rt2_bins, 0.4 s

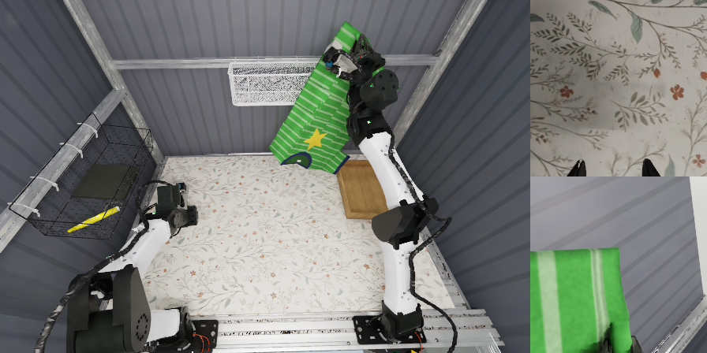R 592 -209 580, 82 -6 57, -55 -35 75, 12. L 356 338 89, 57 4 -82, 8 -100 1, 37. Camera -54 60 794, 64 -1 -77, -2 -100 -1

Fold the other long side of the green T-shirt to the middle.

0 129 128 127 128 128 128 255 128 128 128 128 128 128 153
